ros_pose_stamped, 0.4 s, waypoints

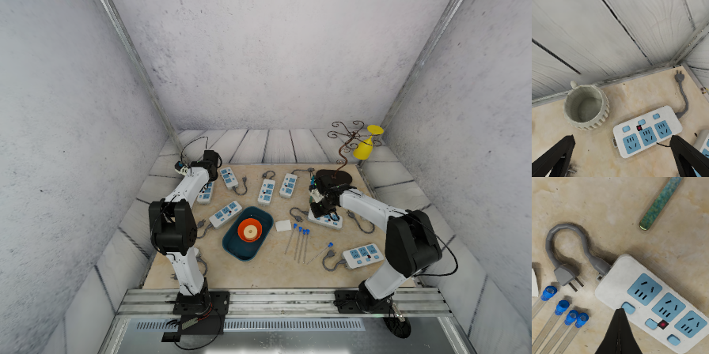R 347 -187 73, 23 7 -97, 30 -95 0, 0. L 449 415 181, 29 71 -65, 94 -32 7, 95. Camera -55 60 801, 66 0 -75, -1 -100 0
right_pose: {position: {x: 0.3474, y: -0.1875, z: 0.0732}, orientation: {x: -0.981, y: -0.152, z: -0.119, w: 0.019}}
right_gripper: {position: 0.0000}
left_pose: {position: {x: 0.4491, y: 0.4149, z: 0.1809}, orientation: {x: -0.729, y: -0.539, z: -0.360, w: 0.219}}
left_gripper: {position: 0.0953}

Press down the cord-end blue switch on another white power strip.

right_pose: {position: {x: 0.3346, y: -0.1990, z: 0.0630}, orientation: {x: -0.984, y: -0.150, z: -0.092, w: 0.014}}
left_pose: {position: {x: 0.4491, y: 0.4150, z: 0.1810}, orientation: {x: -0.729, y: -0.539, z: -0.360, w: 0.219}}
